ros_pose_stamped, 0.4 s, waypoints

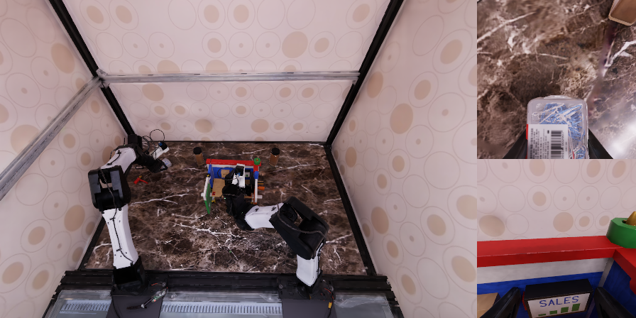R 394 -70 173, 98 -17 -10, -17 -99 0, 74. L 534 351 48, 40 -36 -85, -66 -75 0, 49. Camera -121 -72 885, 64 2 -77, 2 -100 -1
right_pose: {position: {x: 0.3943, y: -0.0698, z: 0.1733}, orientation: {x: 0.739, y: -0.063, z: 0.668, w: 0.055}}
right_gripper: {position: 0.0736}
left_pose: {position: {x: 0.5341, y: 0.3509, z: 0.0477}, orientation: {x: 0.898, y: -0.341, z: 0.258, w: 0.100}}
left_gripper: {position: 0.0487}

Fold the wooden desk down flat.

right_pose: {position: {x: 0.3949, y: -0.0700, z: 0.1771}, orientation: {x: 0.737, y: -0.064, z: 0.670, w: 0.057}}
right_gripper: {position: 0.0678}
left_pose: {position: {x: 0.5341, y: 0.3509, z: 0.0478}, orientation: {x: 0.899, y: -0.341, z: 0.257, w: 0.100}}
left_gripper: {position: 0.0049}
